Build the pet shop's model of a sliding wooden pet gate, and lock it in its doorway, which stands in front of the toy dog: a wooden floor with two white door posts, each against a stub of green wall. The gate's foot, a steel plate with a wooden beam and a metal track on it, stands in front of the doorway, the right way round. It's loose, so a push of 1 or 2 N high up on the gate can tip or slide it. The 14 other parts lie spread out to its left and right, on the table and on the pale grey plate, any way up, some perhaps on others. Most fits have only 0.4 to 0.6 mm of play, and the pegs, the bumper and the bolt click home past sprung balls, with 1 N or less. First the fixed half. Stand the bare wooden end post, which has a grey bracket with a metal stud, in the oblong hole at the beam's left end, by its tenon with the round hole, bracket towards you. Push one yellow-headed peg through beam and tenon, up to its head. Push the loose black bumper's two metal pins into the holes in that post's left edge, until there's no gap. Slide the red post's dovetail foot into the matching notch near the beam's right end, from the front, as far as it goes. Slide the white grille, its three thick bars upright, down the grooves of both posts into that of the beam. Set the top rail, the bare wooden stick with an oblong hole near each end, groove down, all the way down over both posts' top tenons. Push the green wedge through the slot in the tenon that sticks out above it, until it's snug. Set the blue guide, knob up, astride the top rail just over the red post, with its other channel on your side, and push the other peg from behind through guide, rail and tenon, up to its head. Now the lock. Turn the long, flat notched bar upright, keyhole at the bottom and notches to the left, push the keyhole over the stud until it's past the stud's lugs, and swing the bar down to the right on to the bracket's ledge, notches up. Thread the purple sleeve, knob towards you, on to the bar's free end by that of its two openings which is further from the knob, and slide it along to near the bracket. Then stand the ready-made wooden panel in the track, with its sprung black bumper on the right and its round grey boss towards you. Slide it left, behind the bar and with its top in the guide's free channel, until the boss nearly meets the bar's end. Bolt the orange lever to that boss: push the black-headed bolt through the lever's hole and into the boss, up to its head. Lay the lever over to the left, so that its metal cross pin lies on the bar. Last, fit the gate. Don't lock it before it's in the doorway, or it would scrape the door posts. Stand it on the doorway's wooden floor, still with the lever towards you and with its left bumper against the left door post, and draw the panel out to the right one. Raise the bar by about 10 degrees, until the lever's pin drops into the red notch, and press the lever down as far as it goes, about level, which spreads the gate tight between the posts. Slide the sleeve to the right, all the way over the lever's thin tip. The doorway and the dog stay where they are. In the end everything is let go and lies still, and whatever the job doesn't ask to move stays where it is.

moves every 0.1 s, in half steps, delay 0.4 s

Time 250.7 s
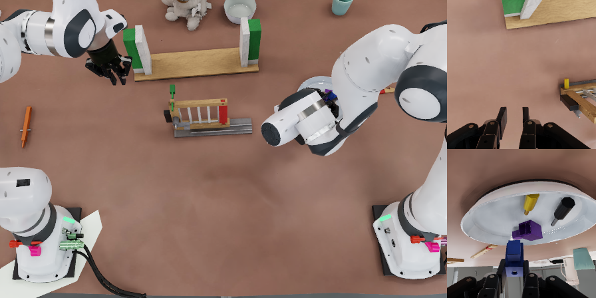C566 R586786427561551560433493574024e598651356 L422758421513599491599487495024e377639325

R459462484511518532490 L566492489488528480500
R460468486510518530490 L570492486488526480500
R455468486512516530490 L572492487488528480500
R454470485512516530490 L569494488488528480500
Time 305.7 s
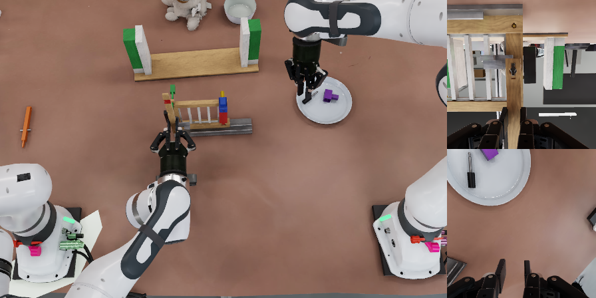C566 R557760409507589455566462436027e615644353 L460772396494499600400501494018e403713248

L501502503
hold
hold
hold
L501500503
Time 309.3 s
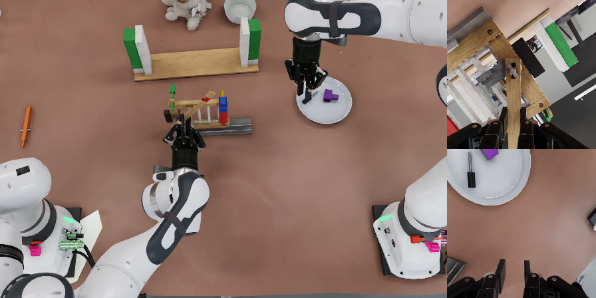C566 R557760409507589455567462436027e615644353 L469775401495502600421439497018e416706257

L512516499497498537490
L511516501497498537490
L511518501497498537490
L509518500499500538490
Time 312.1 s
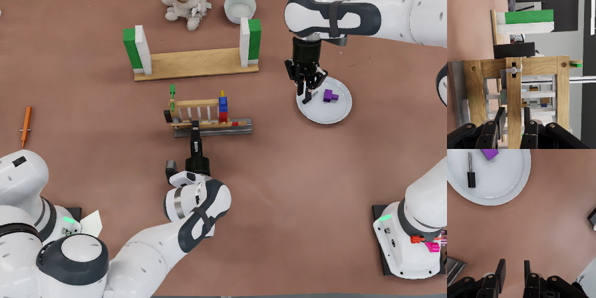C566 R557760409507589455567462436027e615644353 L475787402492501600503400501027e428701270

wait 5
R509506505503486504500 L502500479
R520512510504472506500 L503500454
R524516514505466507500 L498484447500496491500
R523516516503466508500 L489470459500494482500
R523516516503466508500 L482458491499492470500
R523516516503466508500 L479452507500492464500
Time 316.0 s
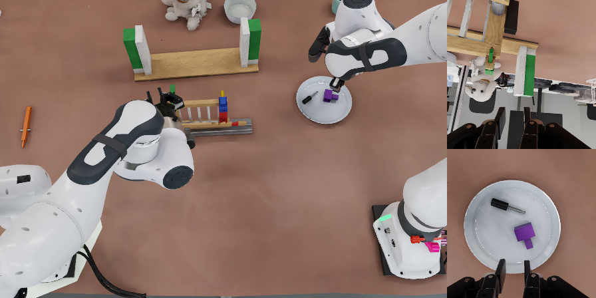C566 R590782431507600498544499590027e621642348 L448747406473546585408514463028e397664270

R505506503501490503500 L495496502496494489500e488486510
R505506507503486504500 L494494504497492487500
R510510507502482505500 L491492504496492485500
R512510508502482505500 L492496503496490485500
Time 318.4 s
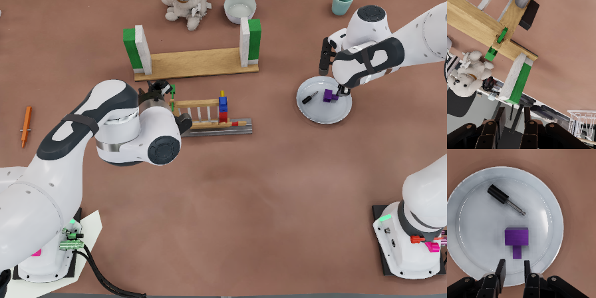C566 R595796435500600500521500598027e621645358 L443745408474556578421533449028e392659273

R501522503
R501512503
R499512502
R499514502
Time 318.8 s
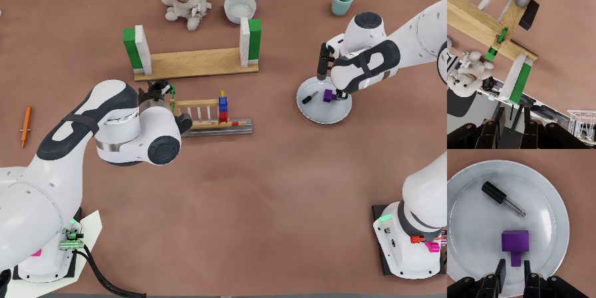C566 R595801434500600500521500598027e620647363 L443745408474556578421533449028e392659273

R499516502
R501512503
R502508501
hold
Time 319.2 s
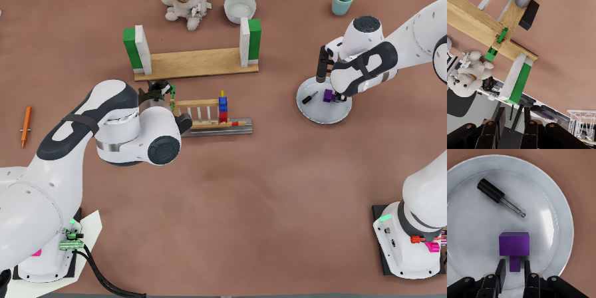C566 R594804435500600500521500598027e620649365 L443745408474556578421533449028e392659273

hold
hold
hold
R500502500498500499473
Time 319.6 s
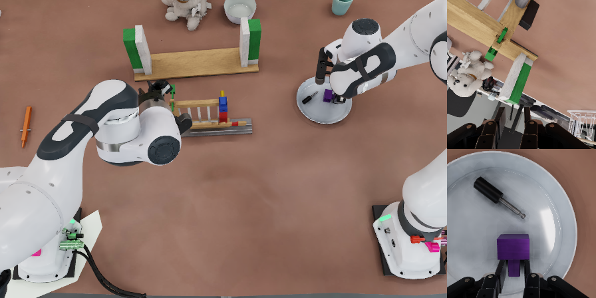C566 R594806435500600500521500598027e619650367 L443745408474556578421533449028e392659273

R500502500498500499473
R500502500498500499475
R500502496500500500485
R500502496500500500486
R500502496500500500486
R500502496
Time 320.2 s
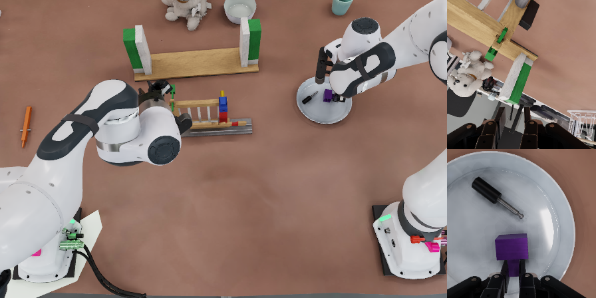C566 R595806435500600500521500598015e619650367 L443745408474556578421533449028e392659273

R500502496
R500502496
R500502496
R500502496
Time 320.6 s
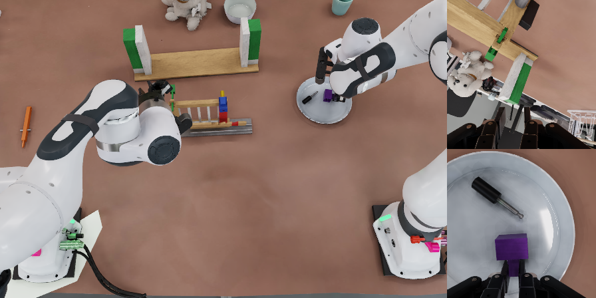C566 R595806435500600500521500598015e619650366 L443745408474556578421533449028e390658273

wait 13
R498486499 L519484489496514507500
R497472501 L539470480492528516500
R485456495500508500490 L546460472491532518500
R471448486502516501490 L541468472489530517500
R452466471502522501490 L541472476491530518500
R443482467501528503490 L541476476490530520500
R438492467499530502490 L538482479492530521500
R439490469501530503490 L535486480492530521500
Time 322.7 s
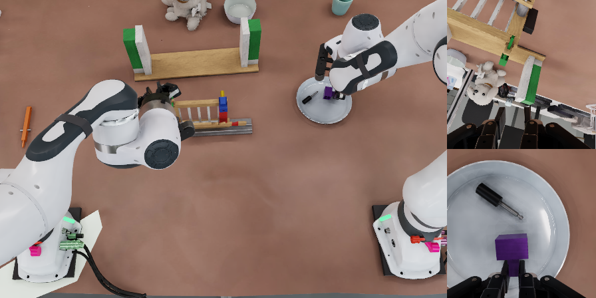C566 R592799434500600500527500596015e619648363 L452738403484558580408520467028e385656274

R440486468502530501490 L532490480495530520500
R441486466500530500490 L535492480496530521500
R440488468500530500490 L534496481495530522500
R440488468499530502490 L533500483495528522500
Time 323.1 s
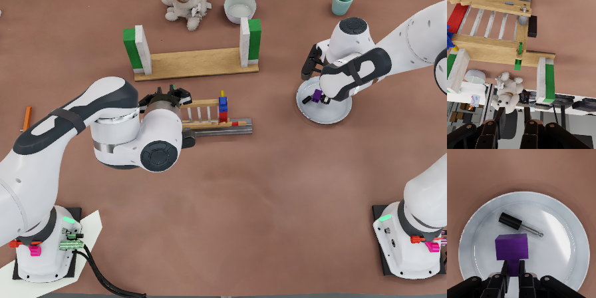C566 R580798427499600501547500588015e616646358 L461734399493561579401505488028e379652277

R440488468501530503490 L531504487498528521500
R440486468501530503490 L530506486500530522500
R440488468500530500490 L530510486500530522500e496482534
R440488468499528502490 L529510488499528524500e498480539
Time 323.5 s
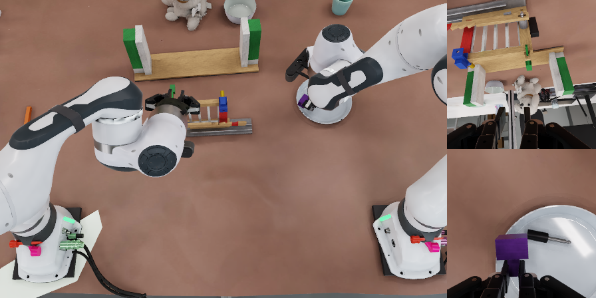C566 R567796419499600501565500576015e613645355 L468732394501562578401488510028e376650281

R439488469499528502490 L530514490499528524500
R439490469499530502490 L528516489502528523500
R438490468498530499490 L527520487504528522500
R438490468497530501490 L526524488503528524500
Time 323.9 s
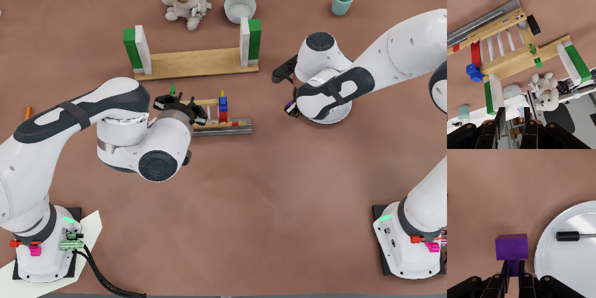C566 R555795412498600501580501560015e610645353 L475734391507562578409472531028e376647286

R439488469499530502490 L528526494503528524500
R440490468499530502490 L530526495503526524500
R438490467497530501490 L526528493506526523500
R438490468497528501490 L525530490506526523500
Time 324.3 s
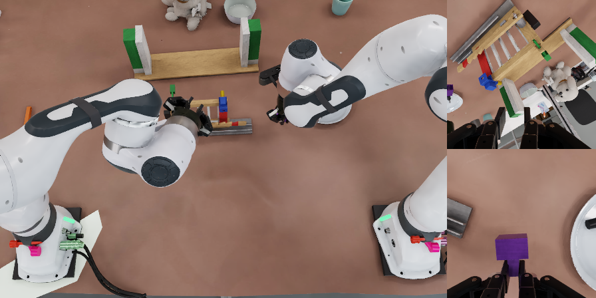C566 R543794405498600500592502540015e607646351 L480737389512562577424456548028e378645291

R437490470497528501490 L524532492508528524500
R438490467498530499490 L526534493508528524500
R463492481498518499490 L526534493509526522500
R487494498 L524536492509526522500
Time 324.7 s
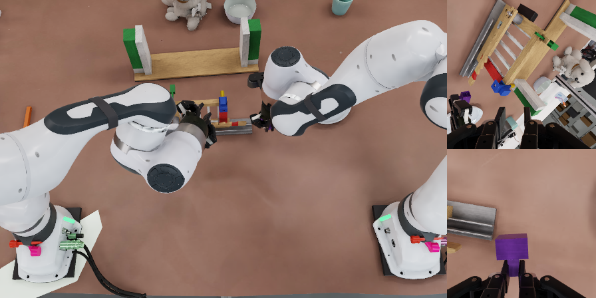C566 R531792398497600500598503519015e603647350 L485742387516562577444441559028e382643297

R504494509 L524536492511526523500e523490565
R500494504 L523536494512524524500e520490580
R496494498 L523536494512524524500
R499496502 L523536494512526522500
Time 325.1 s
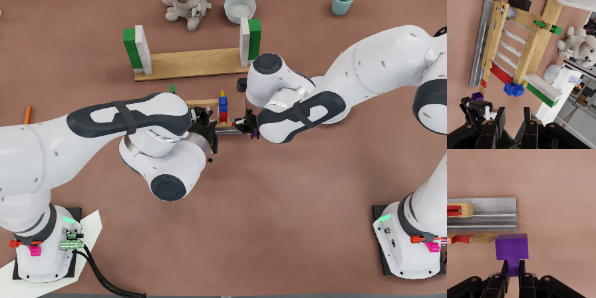C566 R523792394498600499600502506015e600648350 L490749385521560577469430564028e387642304

L521536493512526522500
L521540490515526523500e555528431
L524538488516526522500
L524536488516526522500
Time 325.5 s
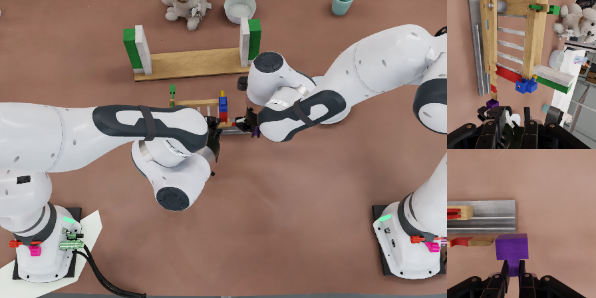C566 R523791394497600499600503506015e601648350 L495756384525558578494421561028e392643312

L521532495514524521500
L522532496514524521500
L523534489517526520500
L522536491519526521500
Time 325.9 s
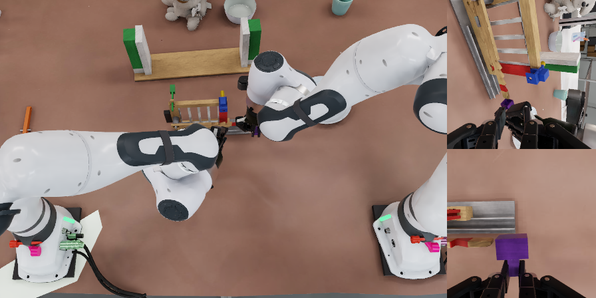C566 R523791394497600499600503506015e601648350 L499765381530554579520416550028e402648303

L521536490517524520500
L522534491517524520500
L524532492520524519500
L522534491520524519500
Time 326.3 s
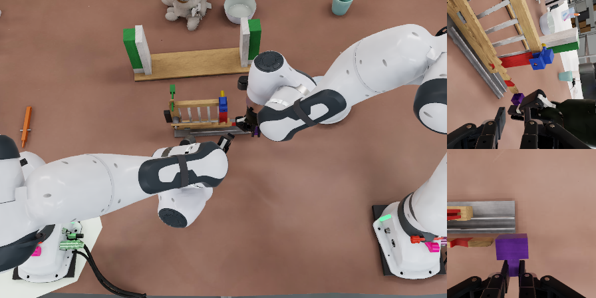C566 R523791394497600499600503506015e601648350 L502772380536549579542416534028e410655295

L514520494511514510500
L513516496507514508500
L515512496510516512500
L516520495512516511500e515530479
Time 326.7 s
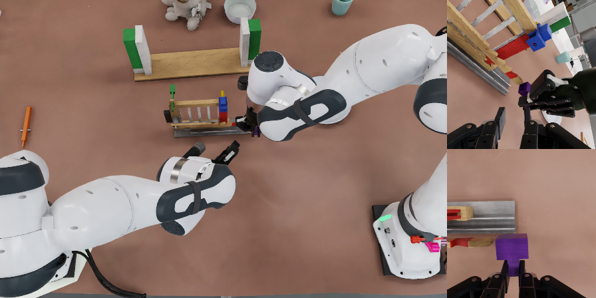C566 R523791394497600499600503506015e601648350 L506780378542545579559420513028e416663288

L512512495507508504500
L510506494505508503500
L509502496506508505500
L511508496506510505500
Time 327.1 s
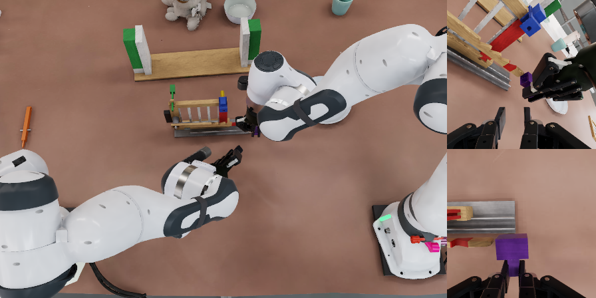C566 R523791394497600499600503506015e601648350 L508784377546543578566425502028e419668285

L511512496506510505500
L511510496507510504500
L511506496507506504500
L509500496
